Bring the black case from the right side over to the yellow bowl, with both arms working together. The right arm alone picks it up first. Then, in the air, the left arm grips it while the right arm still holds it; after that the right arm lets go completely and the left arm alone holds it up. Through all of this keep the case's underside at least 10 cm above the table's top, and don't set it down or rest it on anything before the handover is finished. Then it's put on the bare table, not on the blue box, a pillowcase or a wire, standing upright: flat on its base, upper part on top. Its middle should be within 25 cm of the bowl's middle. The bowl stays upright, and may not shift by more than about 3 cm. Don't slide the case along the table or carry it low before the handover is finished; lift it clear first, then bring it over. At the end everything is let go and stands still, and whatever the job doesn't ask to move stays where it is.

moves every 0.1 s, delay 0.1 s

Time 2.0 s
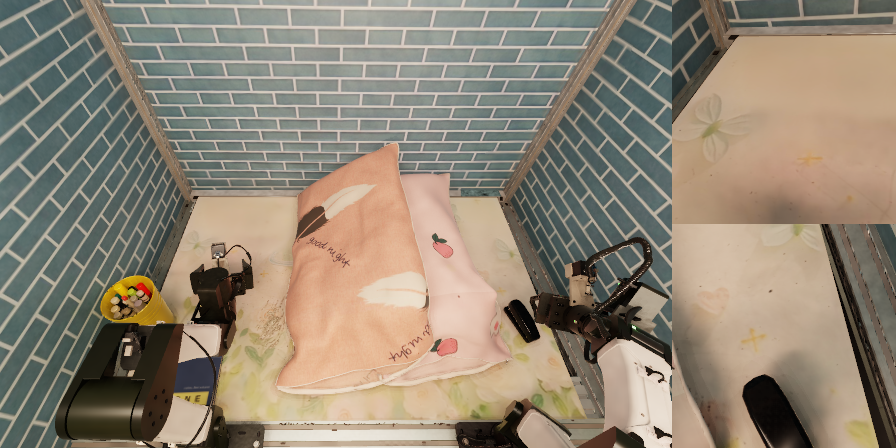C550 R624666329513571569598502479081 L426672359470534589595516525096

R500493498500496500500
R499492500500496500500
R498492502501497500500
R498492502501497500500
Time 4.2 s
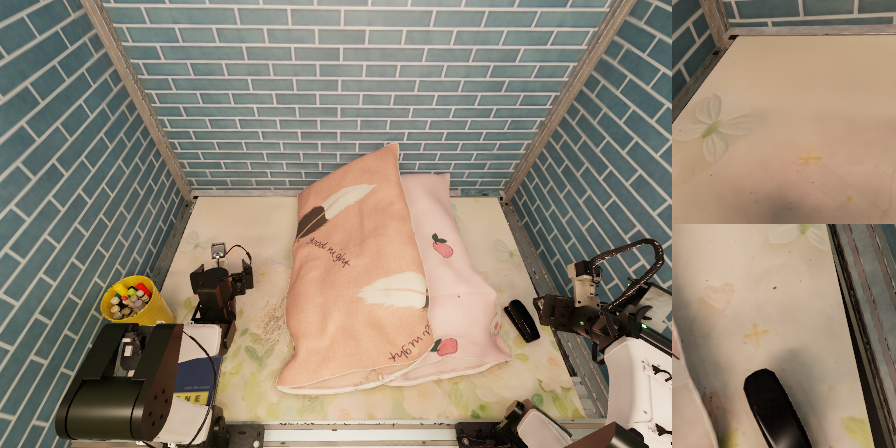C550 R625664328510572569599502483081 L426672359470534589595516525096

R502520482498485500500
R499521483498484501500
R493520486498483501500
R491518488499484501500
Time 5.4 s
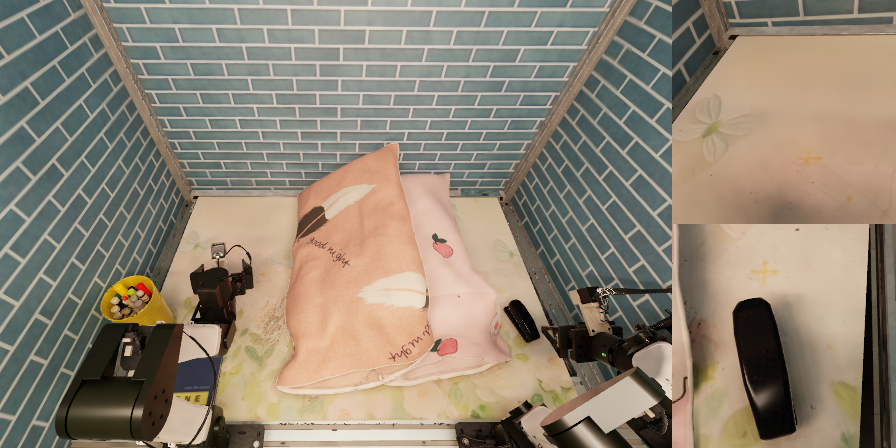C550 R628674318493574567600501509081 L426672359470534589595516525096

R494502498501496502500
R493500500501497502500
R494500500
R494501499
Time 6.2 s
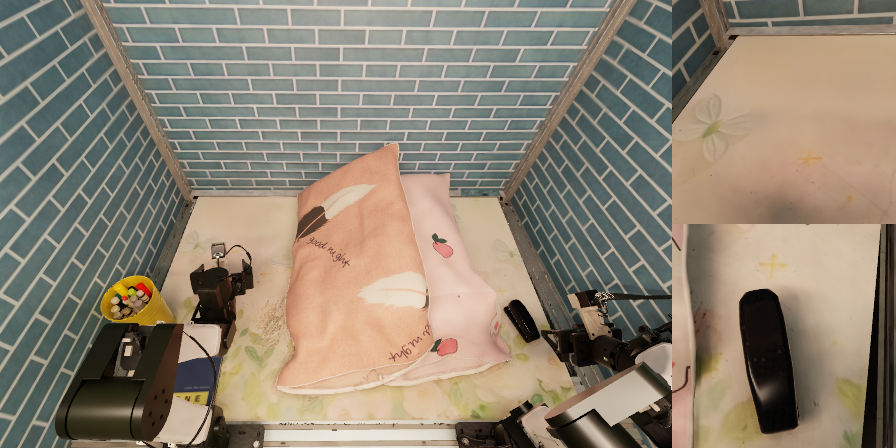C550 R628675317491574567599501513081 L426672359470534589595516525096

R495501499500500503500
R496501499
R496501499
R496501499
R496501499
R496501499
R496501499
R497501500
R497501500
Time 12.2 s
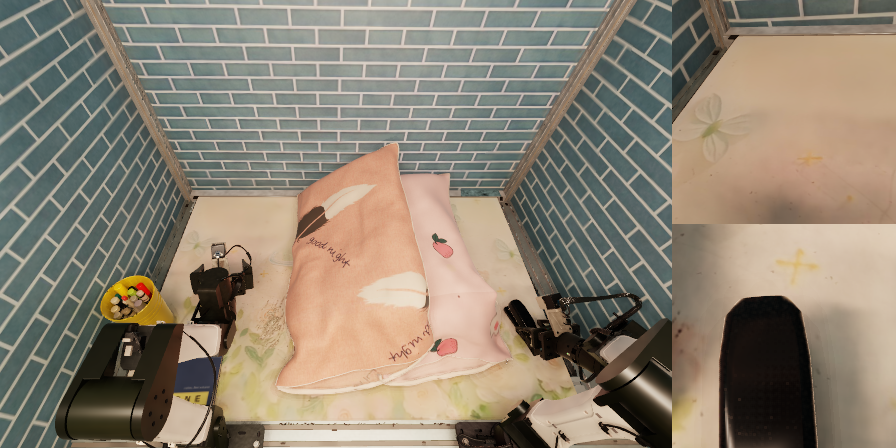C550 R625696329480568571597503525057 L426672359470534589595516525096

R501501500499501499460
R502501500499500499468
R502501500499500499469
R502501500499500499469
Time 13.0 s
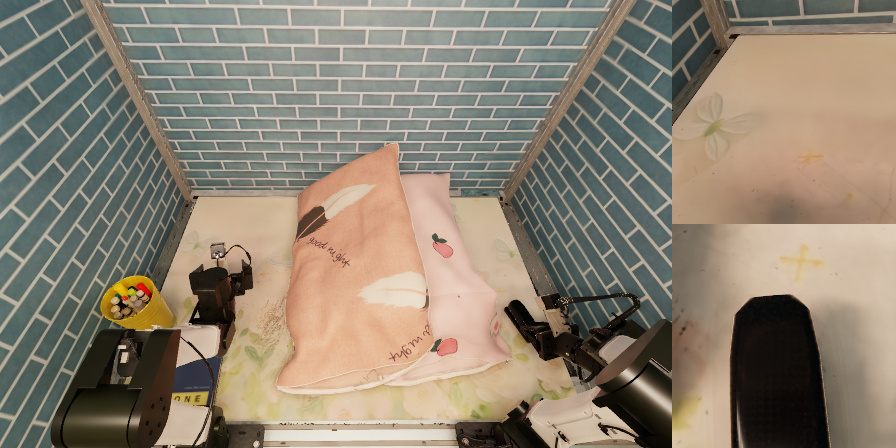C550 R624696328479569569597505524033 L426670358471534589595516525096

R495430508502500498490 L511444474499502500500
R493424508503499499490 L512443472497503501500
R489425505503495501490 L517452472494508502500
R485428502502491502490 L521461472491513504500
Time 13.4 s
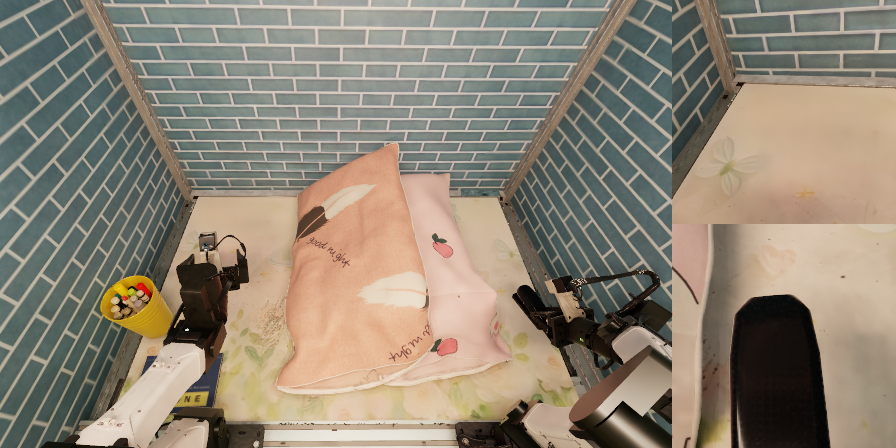C550 R623677331482569570597500525033 L429648351474526593596514523096

R483435501503487502490 L522480478489516505500
R481439501505485502490 L523491485490518505500
R479443501506483502490 L523498490491519505500
R482460500505486503490 L517500493493515504500
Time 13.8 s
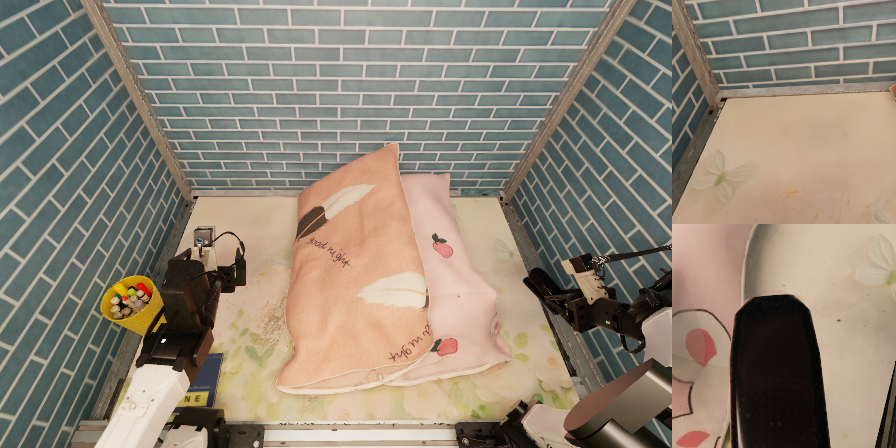C550 R622659332476569569594499533033 L434638345485530594598518510096

R482460502506486502490 L517491495497515504482
R480458502506485502490 L516484495500515504482
R480447504508484501490 L518480495501517504490
R484455504509487501490 L514481496502513503500
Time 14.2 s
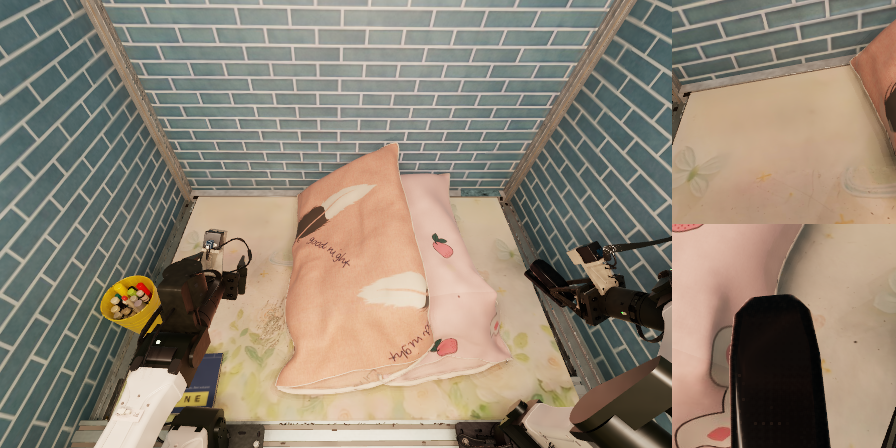C550 R619649332468568566590500544033 L439639343497536593598521495078

R476458503508487502490 L515482496502513503500
R469461502507487503490 L515484496502514503500
R464454504507486502490 L516482496502515503500
R472460503508489502490 L512481497503512502500
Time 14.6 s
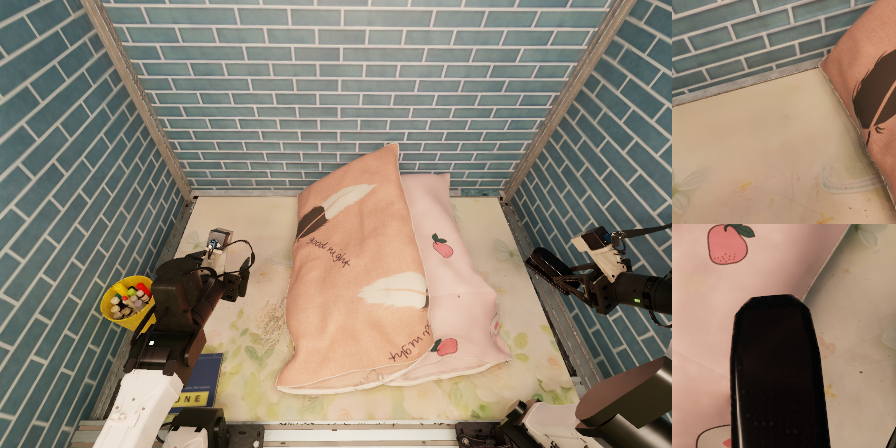C550 R614638333461567564584497554033 L443637342508537593596522483078

R468463503508490503490 L513481496503512502500
R463468502507489503490 L514482496503513503500
R455464503508488502490 L515482495503514503500
R464465502508491502490 L512483496503512502500
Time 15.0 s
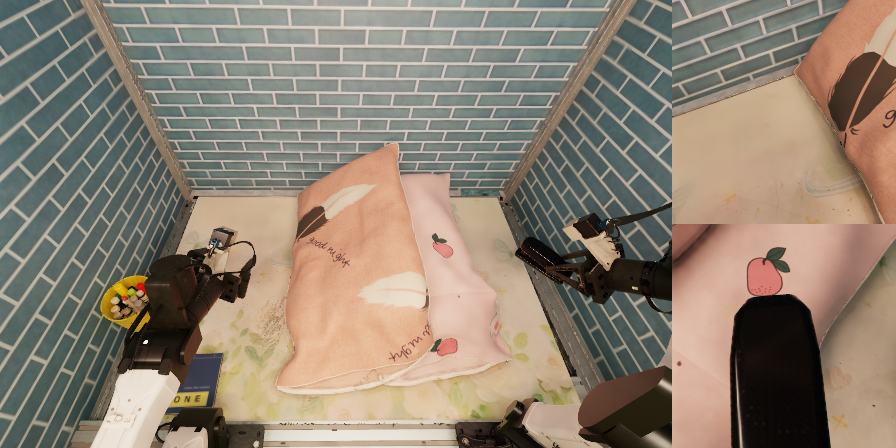C550 R605632335454565561578496563033 L446635341518537591593523473078

R463469500509492502490 L513483496502513503500
R459473500509491502490 L515483495502515503500
R451476502509488502490 L518481495502517503500
R463480501508492502490 L515484495502514503500
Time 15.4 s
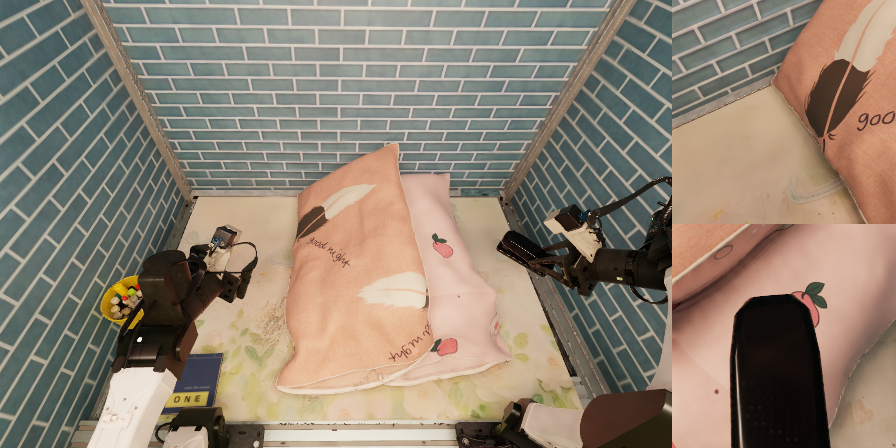C550 R594626335448564557570494571033 L449632340527537589589525462078

R465486502508492502490 L516485494502514503500
R464490503508492502490 L516485493501515503500
R455491504509489501490 L518483493501517503500
R469488503509493500490 L514485495502514502500
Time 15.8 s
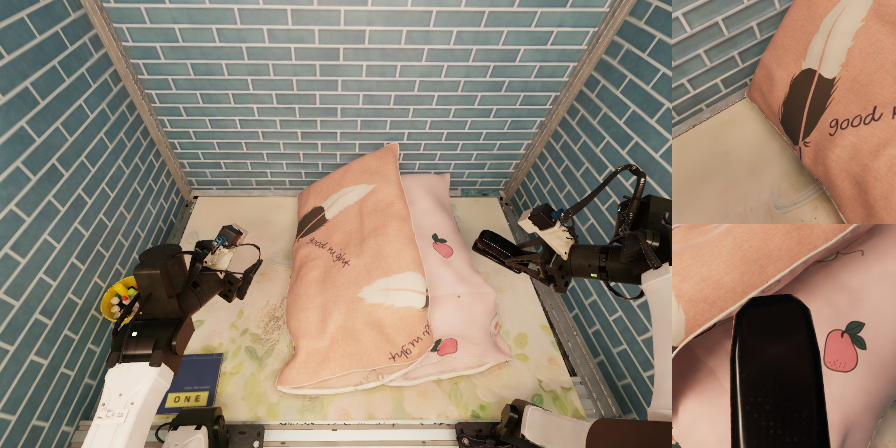C550 R581626335441562552562493578033 L453630339538538585583527451078

R472487505510494500490 L515486494502515502500
R469488507510493499490 L516486492501516503500
R459491507510490499490 L518483492501518503500
R470489506509493500490 L514484493502514502500
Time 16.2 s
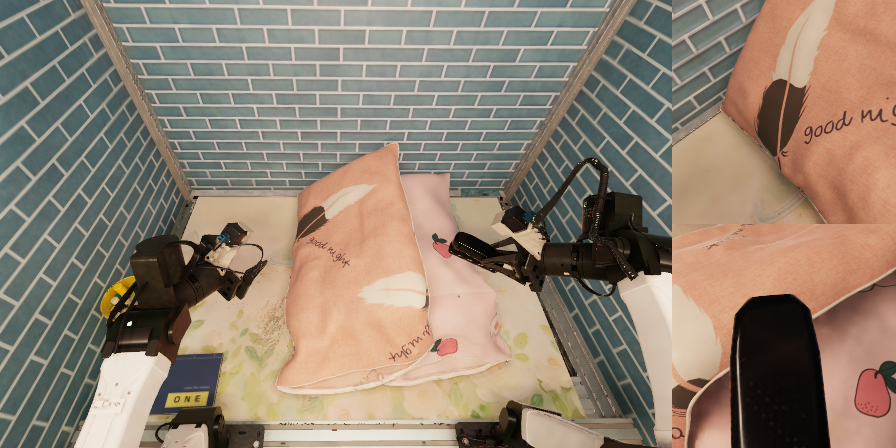C550 R569626335435560547553491585033 L457627338548539579575528441078

R473488507510494500490 L515487492502514502500
R470487508511493500490 L516488491501515502500
R460488507512490500490 L518485491501518503500
R471487507511493500490 L515486492502514502500
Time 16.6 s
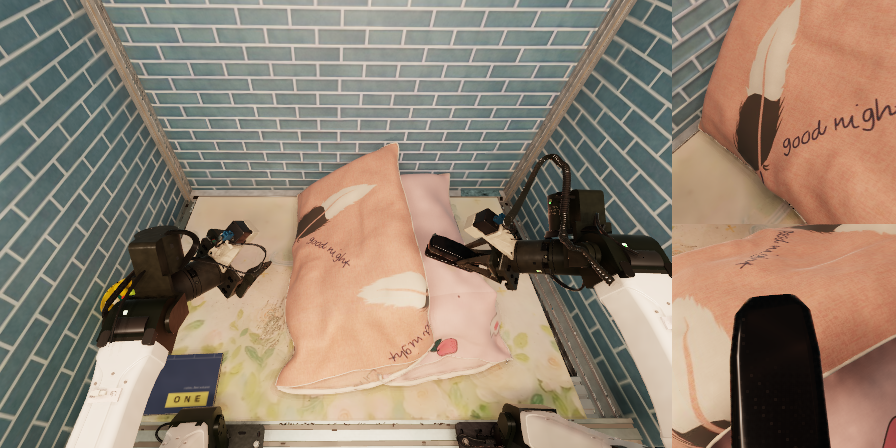C550 R557628335431560541543489590033 L460625337556540572567529432078

R472487510511494501490 L516487491502515502500
R468487512511493501490 L517488489501516502500
R458490512511490501490 L519484490501519502500
R469490511509493501490 L516487491501515502500
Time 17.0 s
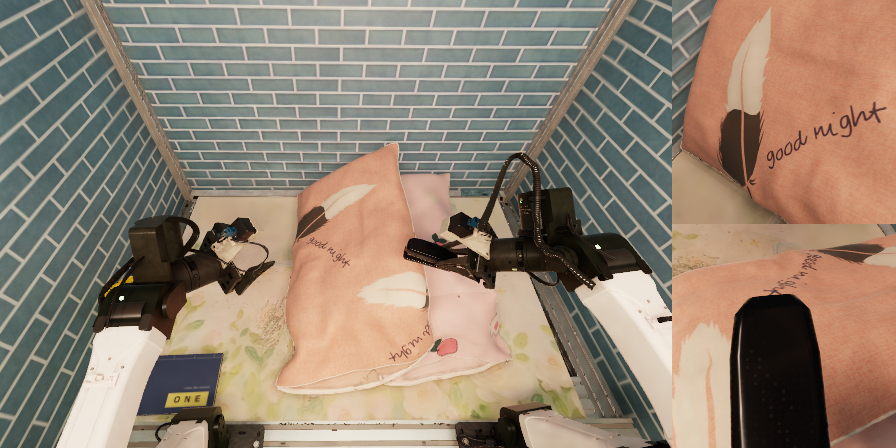C550 R546628335428559535533485593033 L463622336563542565558531424078

R471488512510494502490 L517488489501516501500
R468486512511493502490 L519489487500517502500
R457485512512490502490 L521486487500519502500
R467483512512493503490 L517488488500516501500
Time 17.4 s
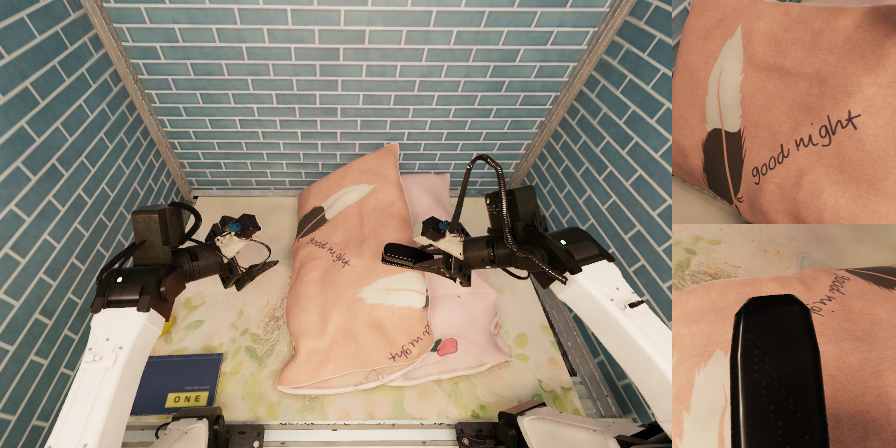C550 R535631335425560528523484596033 L466619335570544557547532418078

R468479514513493504490 L517490486500516501500
R465474514515492504490 L518490486500517501500
R455474514515489505490 L521487486500519501500
R465475513513492505490 L517489487500515500500
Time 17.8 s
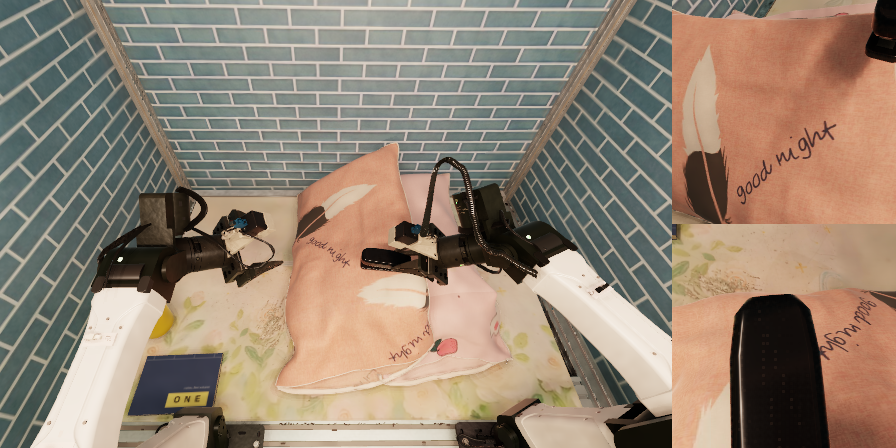C550 R525633335424561521512482598033 L470617334575546547534534412078

R470476513513493505490 L515490486499514500500
R473475512513494505490 L514491486499514500500
R470473511514493505490 L514489488499514499500
R472475511514493505490 L513491488499513499500
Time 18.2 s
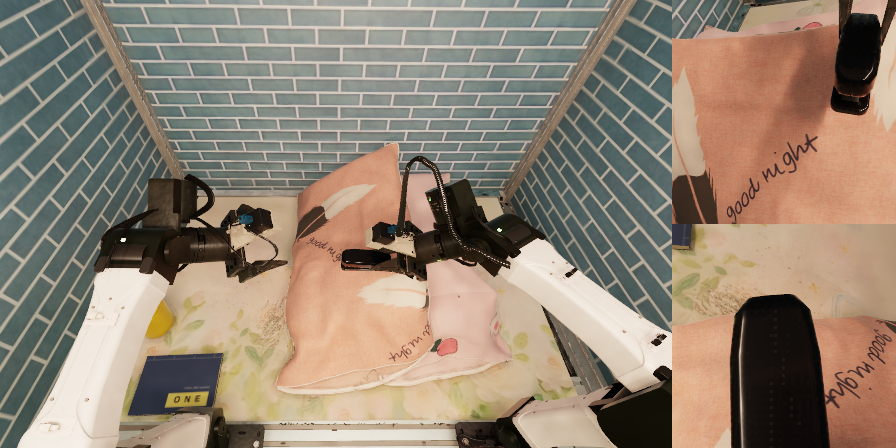C550 R515634336422561516505480598033 L473615333579548538524534409078

R477475511513494505490 L512493487499511499500
R481475511513495506490 L511492488499510499500
R483474510512496506490 L510492489499508498500
R484474510512496506490 L509492490499508498500
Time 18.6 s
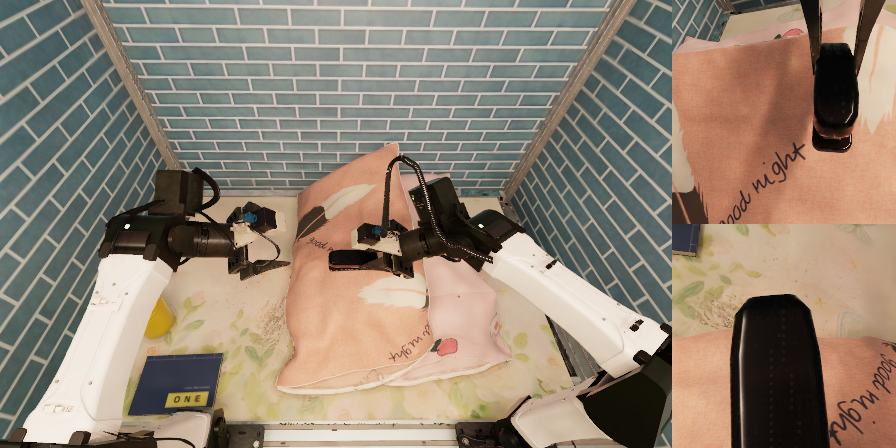C550 R510634337422561513499478598033 L475614332581549532516534407078

R484474510512496506490 L508493490499507498500
R484475510512496506490 L508492491499507498500
R485475509511496506490 L508493491499507497500
R487475509511497506490 L508493492499506497500
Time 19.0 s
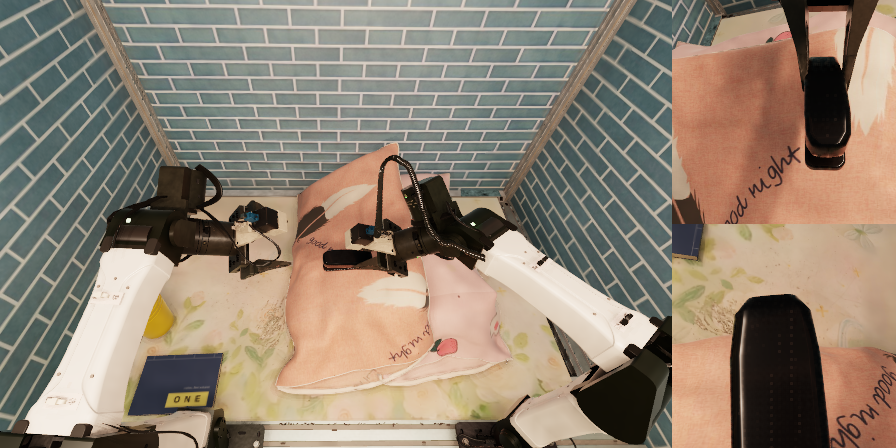C550 R507634337421561511496477597033 L476613332582550529513535407078

R490474509511497506490 L507494492498505497500
R492474508511498506490 L506493492499505497500
R493474508510498506490 L506493493499504497500
R493475508510498506490 L506493493499504497500
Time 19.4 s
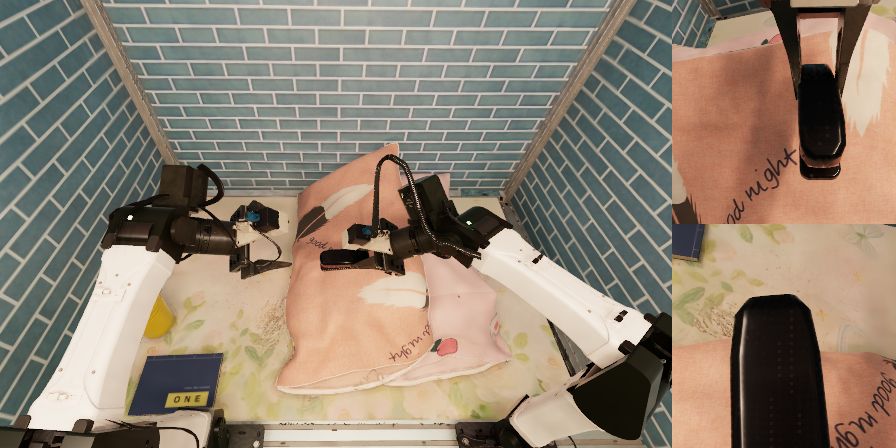C550 R506634337421561511495476597033 L476613331582550528511534407078

R493475508510498506490 L506493493499504497500
R493476507510498506490 L505493493499504497500
R493476507509499506490 L505493494499504497500
R493476507509499506490 L505493494499504497500
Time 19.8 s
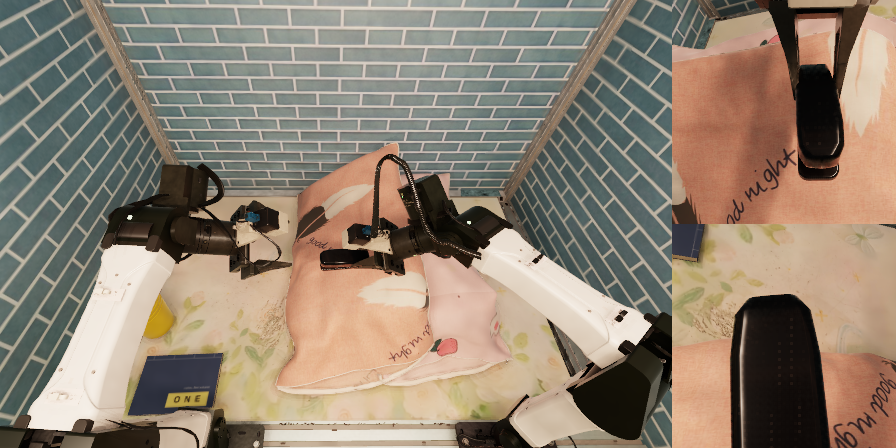C550 R506634337421561511495476597033 L477613331582550528511534407078

R493476507509499506490 L505493494499504497500
R494476507510499506490 L505493493499503497500
R494476507510499506490 L505493493499503496500
R494477507509499506490 L505493493499503496500
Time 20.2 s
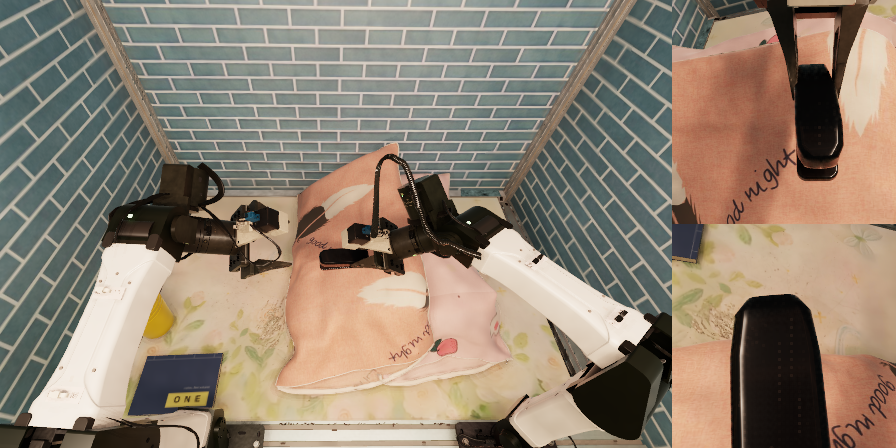C550 R505633338421560511495475597033 L477613331582550527510534407078

R495478506508499505490 L505493493499503496500
R496479505507499505490 L505494493499503497500
R496480505507499505490 L505494493499503497500
R496481505507499504490 L505494494499503497500
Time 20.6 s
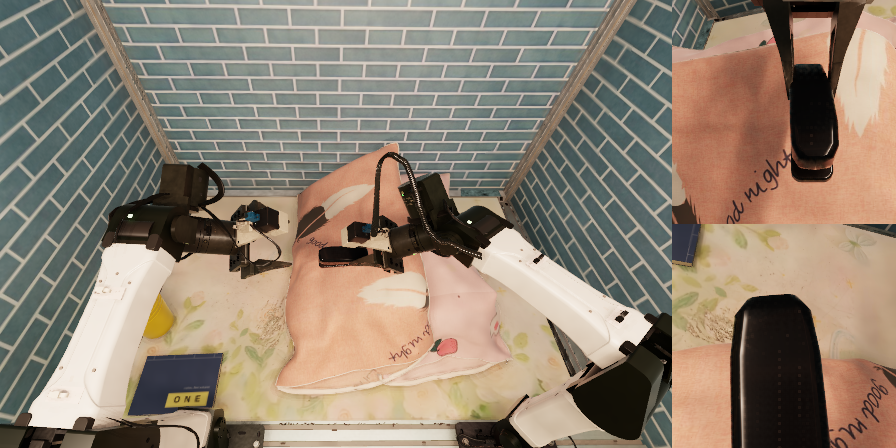C550 R505633338420559512495474596033 L477613331582550527510534407078

R496482504507499504490 L505494493499503497500
R496482504507499504490 L505494494499503497500
R496482504507499504490 L505494494499503497500
R496482505507499504490 L505494493499503497500
R496483505507499504490 L505494493499503497500
R496482505507499504490 L505494494499503497500
R496482505507499504490 L505494493499503497500
R496482505507499504490 L505494493499503497500
R496482505507499504490 L510497493500503496500
R496483505507499504490 L514501493502502495500
R497485504506499504490 L526508497502502495500
R498490502504499503490 L531508501502501496500
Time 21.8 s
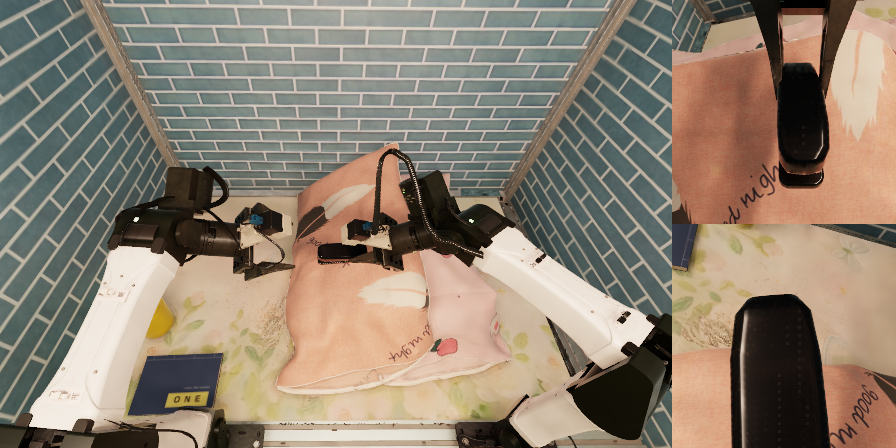C550 R504630339419557514495471596033 L479615331583549526509534406078

R499493501503499502490 L528503506502500497500
R499493501 L523502510502498497500
R499493501 L519502510502498498500
R499493501 L518503508
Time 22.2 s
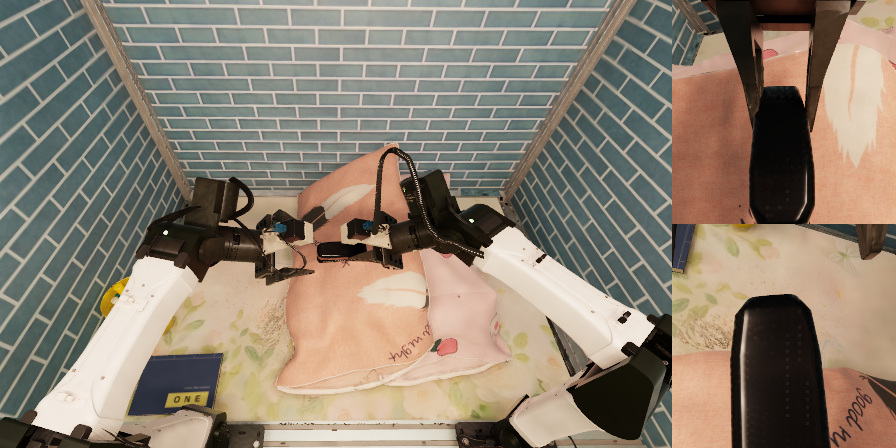C550 R504630339419557514495470595033 L487619331584548525508535407078

R499493501 L516502507
R499493501 L513503507
R499493500 L511505506
R500494500 L510506505
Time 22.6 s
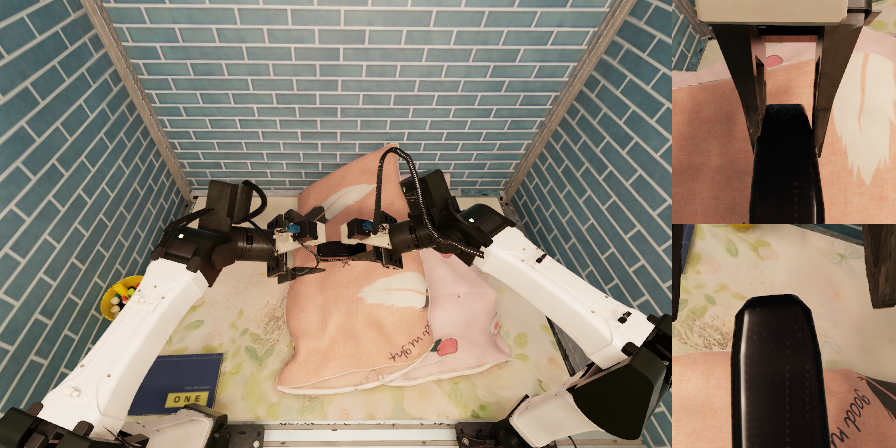C550 R504629339419556514495469595032 L492620333584547526508537407078

R500495500 L510505504
R500496499 L510505503
R500496499 L510505503
R501497499 L507504502
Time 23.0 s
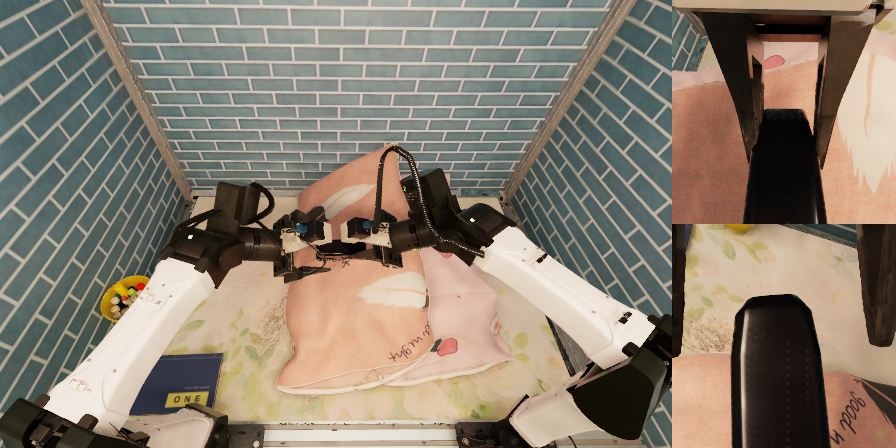C550 R504629340418556515495468595032 L494621334584547527509537407078

R501498499 L505502502
R500498499 L503501501
R500497499 L503501500
R501497499 L503501500
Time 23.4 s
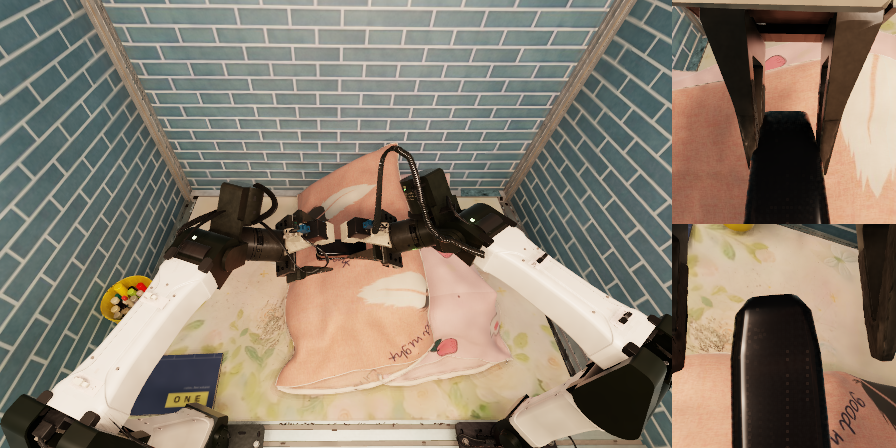C550 R504629340418556515495468594032 L495622334584547527509537407078

R501498499 L503501500
R501498499 L503501500
R500498498 L503501500
R501498499 L503501499
R501498499 L503501499
R501498499 L502500499
R501498499
R501498499
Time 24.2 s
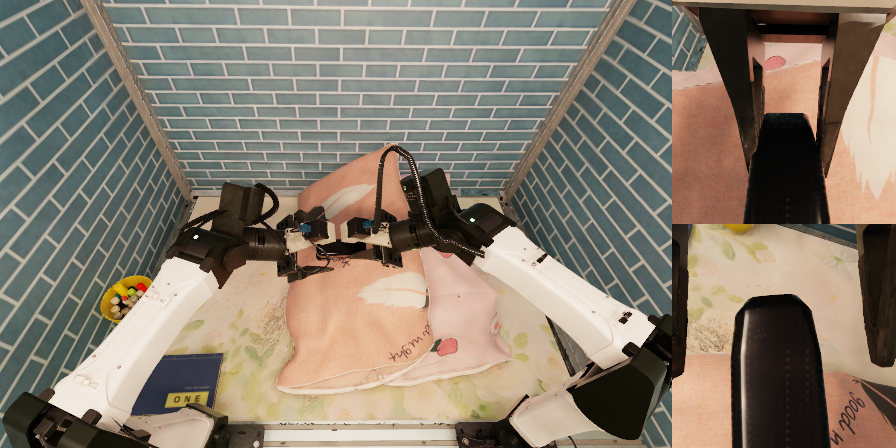C550 R504628340418556515495468594032 L496622334584547527509536407078

R501498498
R500498499
R500498499
R501498499
R501498499
R501498499
R500498499
R500498498
R500498498
R501498499
R501498499
R501498499
R500498498 L500500499500500499460
R500498498 L500500499500500499460
R500498499 L500500499500500499460
R501498499 L500498499500500499461
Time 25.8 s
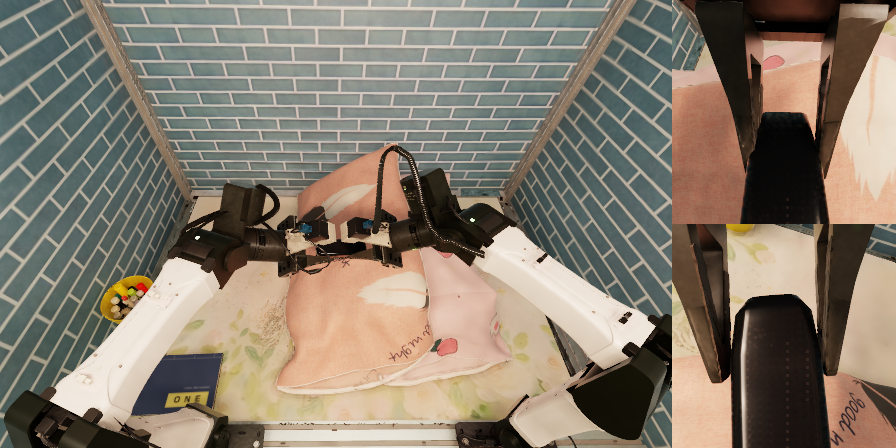C550 R504628339418556515495468594032 L496623335584547527510535407036

L500498498500500500468
R501498499 L500498498500500500468
R500498499 L500498498500500500468
R500498499 L500498498
R501498500 L500498498
R501498499 L500498498
R501498499 L500498498
R500498499 L500498499
R501498499 L500498499
R501498500 L500498499
R501498500 L500498499
R500498499 L500498499
R500498499 L500498499
R500498499 L500498499
R501498500 L500498499
R501498500 L500498499
R501498500 L500498499
R500498499 L500498499
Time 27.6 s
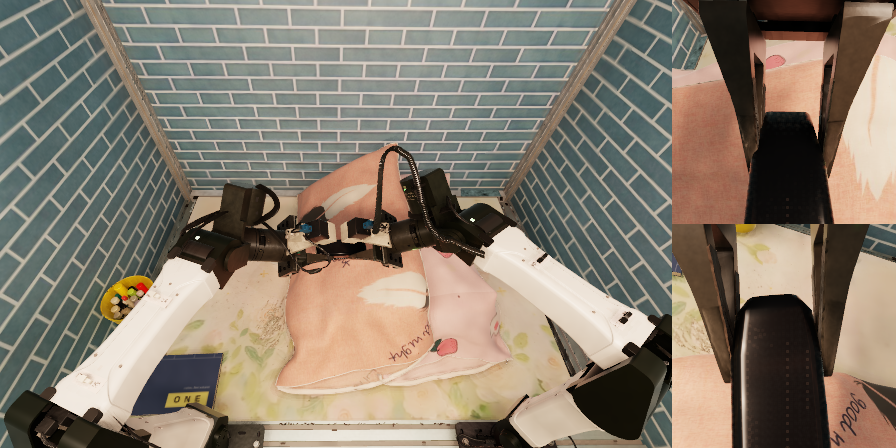C550 R504628339418556514495468594032 L496623335584547527510535407032

L500498499
hold
hold
hold
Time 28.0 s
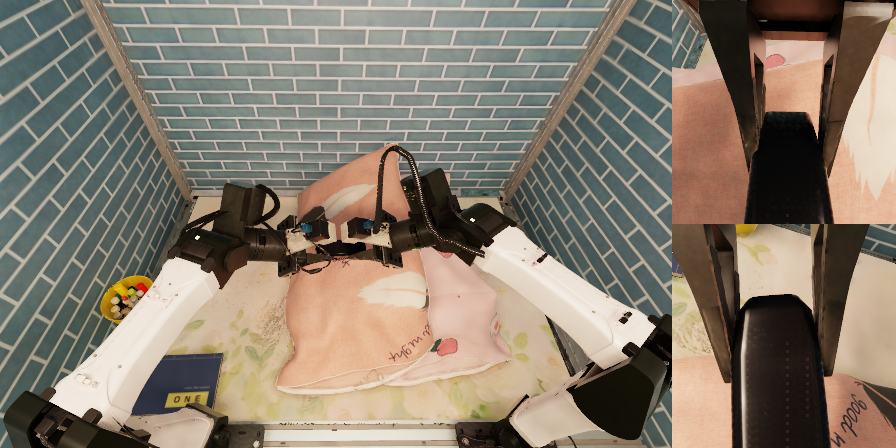C550 R504628339418555514494468595032 L496623334584547527510535407032

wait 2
R501499500500501500539
R501499500500501500539
R501500500500501500532
R502506499497501498500 L500497503503500499490
R502511499495501497500 L500496504503500498490
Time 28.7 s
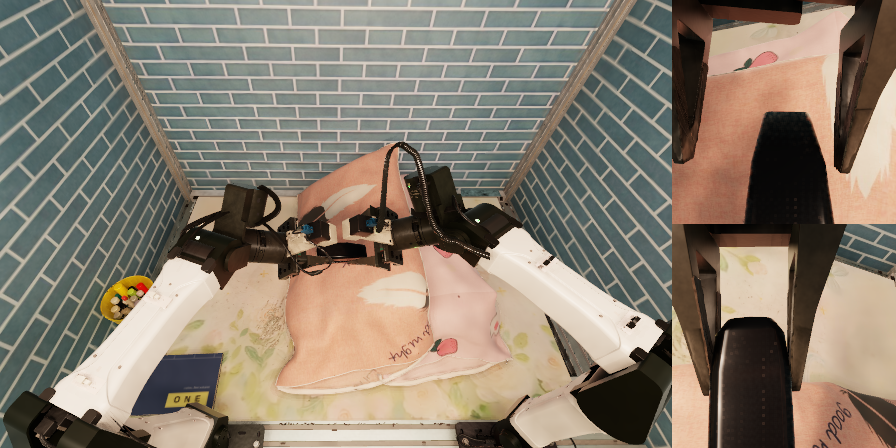C550 R503625340416552516496463593070 L496623333584549525510533406032

R502514499495501496500 L500496504503500498490
R502515498494501496500 L500496504504501498490
R505514499494501496500 L500496504504501498490
R508513500494501496500 L500496504504501499490
R518510503494501496500 L497497505504500498490
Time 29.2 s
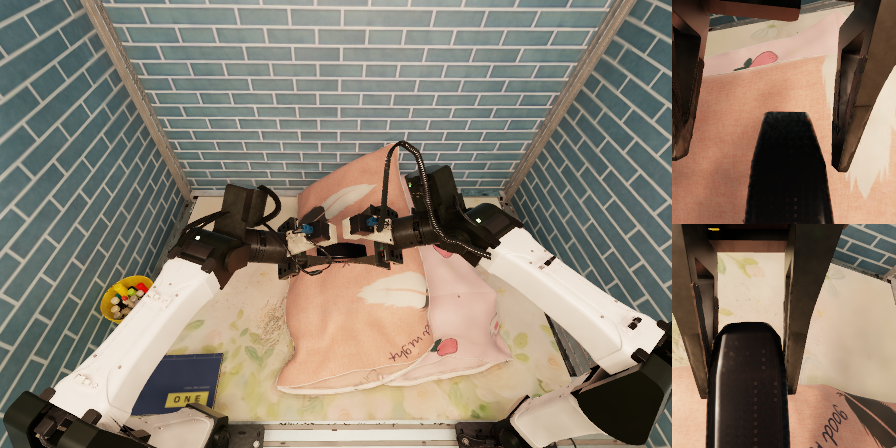C550 R503624340416551517496463593070 L496623333584549525510532406032

R526507504494501496500 L494498505504500498490
R535506505494501495500 L485501508503496497490
R538505503494500495500 L477505509502492496490
R533507498494499495500 L469507512502485495490
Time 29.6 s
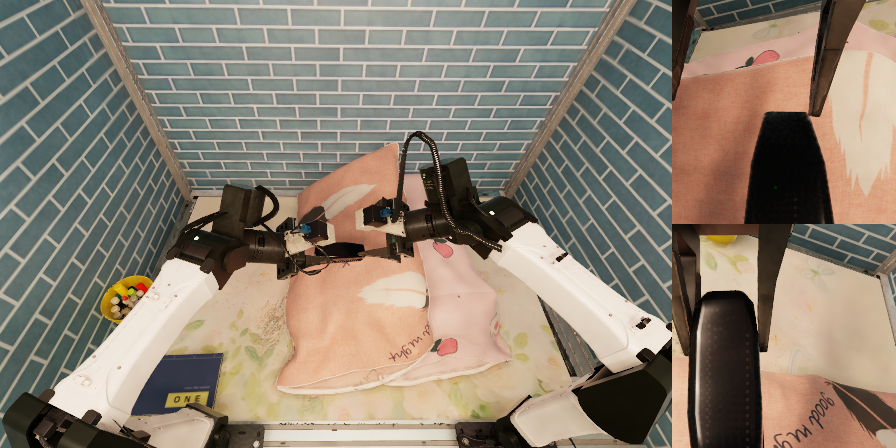C550 R510621343416550519498462593070 L494624334583548527512532406032

R527511495493498495500 L468506513502481493490
R518515492492497495500 L467504515502478492490
R513516491491498495500 L466503519503476492490
R510517492491498495500 L464503522502474493490
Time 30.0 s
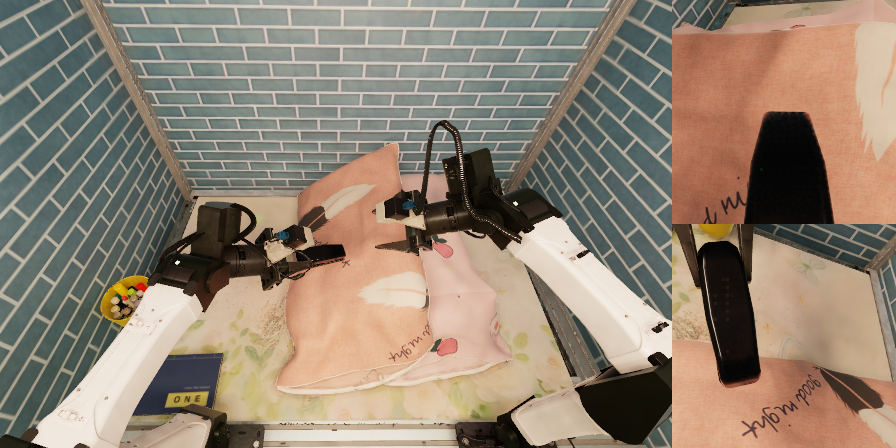C550 R517618344415550519497461592070 L485628334580545539530527408032

R509517492491499495500 L463504523502473493490
R510517493492500495500 L462503523502472493490
R509517494492500495500 L461504523503472493490
R510516494492500496500 L460503523503472494490
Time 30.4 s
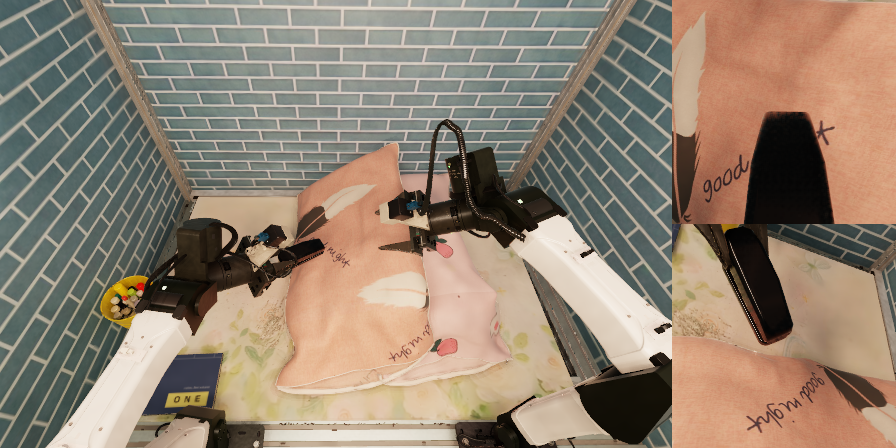C550 R518618344416551518496461592070 L475632337571543556553521418032

R510516494491500496500 L459503523503471494490
R510515493492500496500 L458502523503471494490
R510515493492500496500 L457502522503471494490
R509514493492500496500 L456502522503471494490
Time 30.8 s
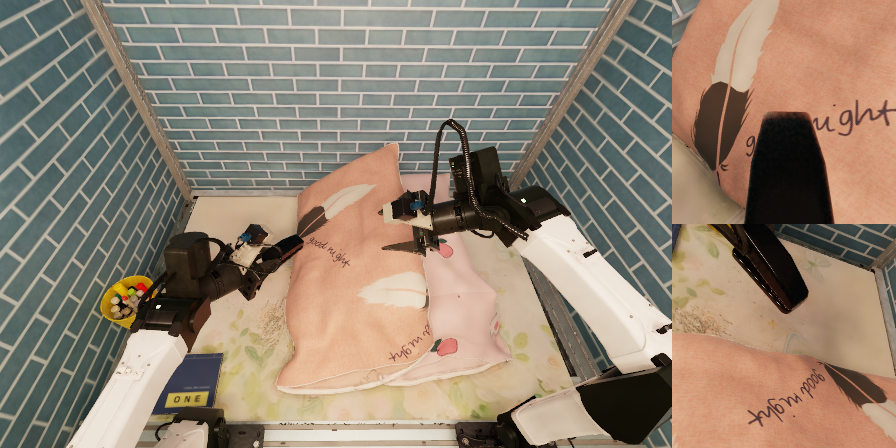C550 R520618344416551518496461592070 L465636341557542571573514433032

R510515493492500496500 L455501522503470495490
R509515493491500496500 L454501521504470495490
R510515493492501496500 L453501520504470495490
R509514493492500496500 L452501520504469495490
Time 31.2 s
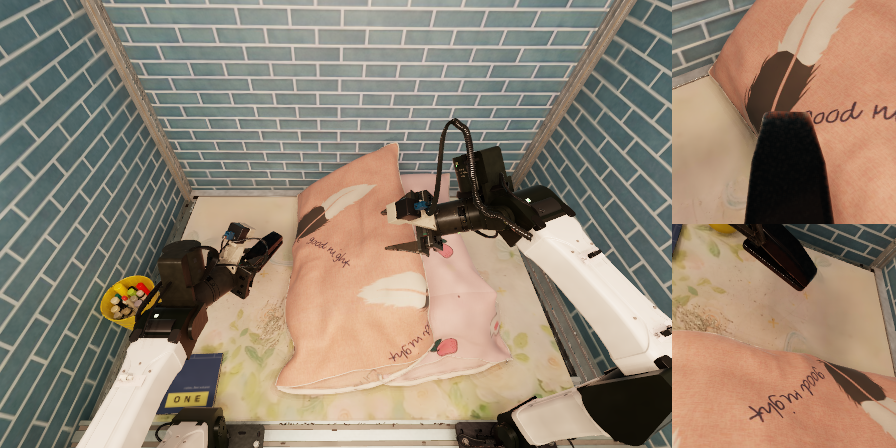C550 R521618343416551518496461592070 L455640344540543581588507453032

R510514493492500496500 L452500519504469495490
R510515493491500496500 L452499519504469496490
R510516493491500496500 L451500519504469496490
R509515493491500496500 L450506518504473497490
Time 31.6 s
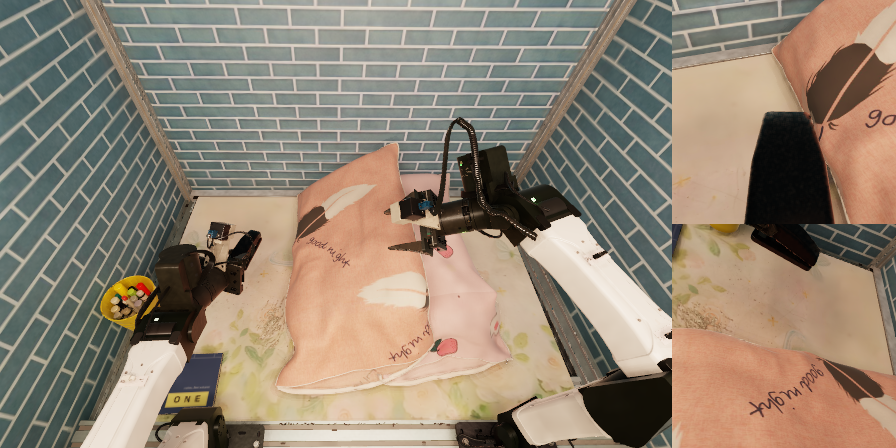C550 R522617343416551518496461592070 L444643347520544587597501477032

R509515493491500496500 L449511517504476498490
R509514493492500496500 L453519515505483500490
R509514493492500496500 L458524514506489501490
R508514493492501496500 L467520512507493502490
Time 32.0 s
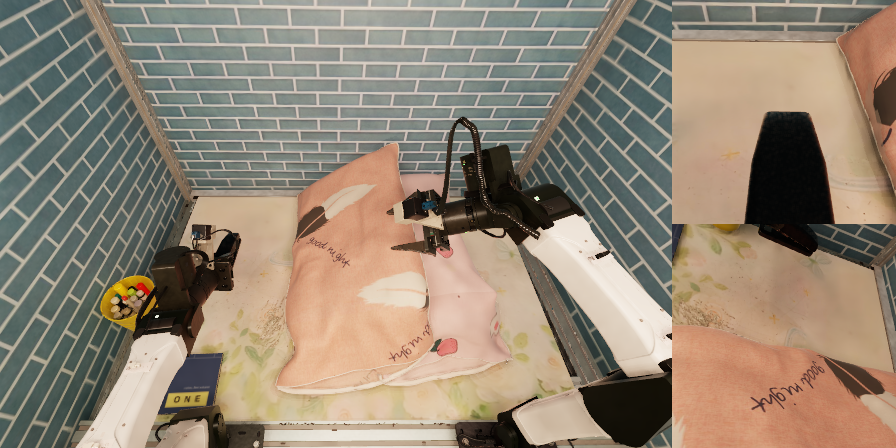C550 R524617343416551518496461592070 L432651350505547588600496497032

R508514493491501497500 L476521510508497503490
R508514493491500497500 L483520510510499504490
R508516494491500496500 L486514510511499505490
R508516494491500496500 L487518508510499505490
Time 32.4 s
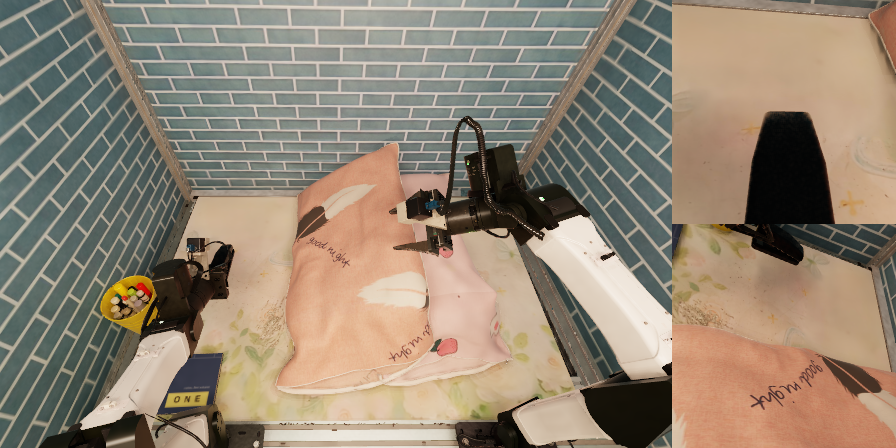C550 R525616342416551518496460592070 L427664351502549587600493501032

R508516494491500496500 L487518508511499506490
R507516494491501496500 L487511508511499506490
R507516494491501497500 L488515507511499507490
R508515493491500497500 L488514507512499507490
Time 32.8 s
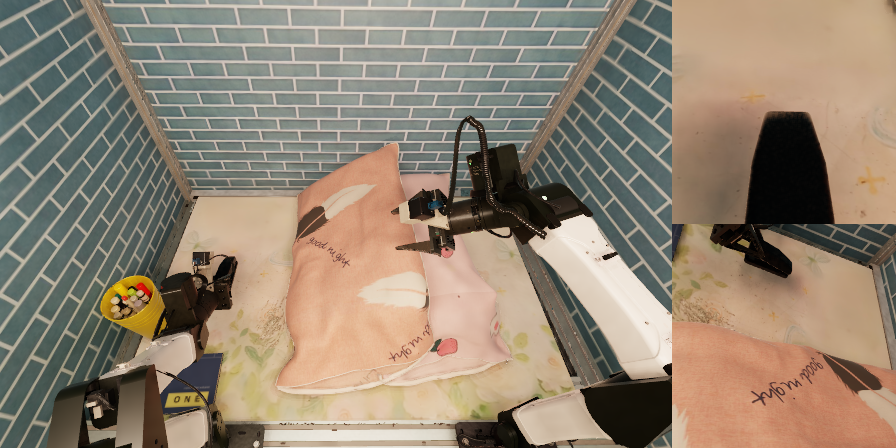C550 R526616342416551518496460592070 L426675350503550586600492501032

R508516493491500497500 L488509507512499507490
R508517493490500496500 L488509506511498506490
R506517493490500496500 L487502508512498507490
R506516493491500496500 L488502508512498507490
